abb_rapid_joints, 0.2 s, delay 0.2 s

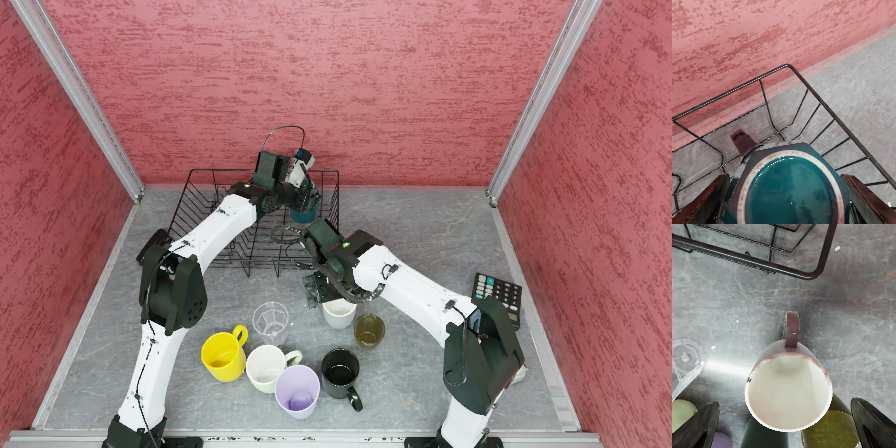R joints 42 100 86 -61 8 26, 299 -69 137, 27 6 -96, 25 -97 1, 98. L joints -25 136 126 -27 7 5, 590 16 160, 66 -43 -61, -54 -84 0, 78. Camera -107 -58 879, 63 -1 -78, 0 -100 1
T_ROB_R: MoveAbsJ [41.9,99.8,86.2,-61.5,8.0,26.0], vmax, fine, tool0;
T_ROB_R: g_MoveTo 98.3;
T_ROB_L: MoveAbsJ [-24.6,136.2,126.4,-27.3,6.8,5.0], vmax, fine, tool0;
T_ROB_L: g_MoveTo 77.7;

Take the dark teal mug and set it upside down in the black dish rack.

T_ROB_R: MoveAbsJ [41.5,100.5,78.8,-54.6,7.2,25.3], vmax, fine, tool0;
T_ROB_R: g_MoveTo 99.0;
T_ROB_L: MoveAbsJ [-25.4,135.6,125.3,-24.3,8.1,5.0], vmax, fine, tool0;
T_ROB_L: g_MoveTo 36.4;
